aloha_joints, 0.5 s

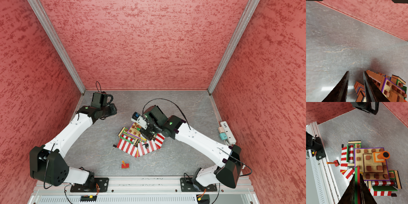R joints 51 83 77 -45 -9 -9, 222 15 225, 27 59 -76, 90 -44 -3, 7. L joints -15 83 70 -37 0 -29, 382 203 195, 63 -16 -76, 14 -94 31, 32. Camera -122 -36 893, 63 -1 -77, -1 -100 1
[-0.266, 1.448, 1.219, -0.642, -0.008, -0.513, 0.35, 0.887, 1.441, 1.352, -0.790, -0.162, -0.155, 0.08]

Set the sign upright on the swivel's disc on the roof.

[-0.266, 1.448, 1.219, -0.642, -0.008, -0.513, 0.35, 0.886, 1.441, 1.348, -0.791, -0.153, -0.157, 0.00]
